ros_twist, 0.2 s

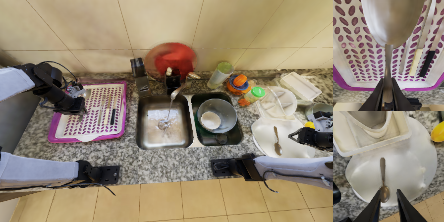R 106 -607 87, 25 -18 -95, -43 -90 6, 34. L 278 397 80, -1 0 -100, 4 -100 0, 17. Camera 49 12 562, 42 -5 -91, -5 -100 3

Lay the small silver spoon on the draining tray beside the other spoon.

right_twist: {linear: {x: 0.001, y: -0.003, z: 0.002}, angular: {x: -0.01, y: -0.01, z: 0.00}}
right_gripper: {position: 0.035}
left_twist: {linear: {x: -0.003, y: 0.001, z: -0.006}, angular: {x: -0.01, y: 0.02, z: -0.03}}
left_gripper: {position: 0.000}
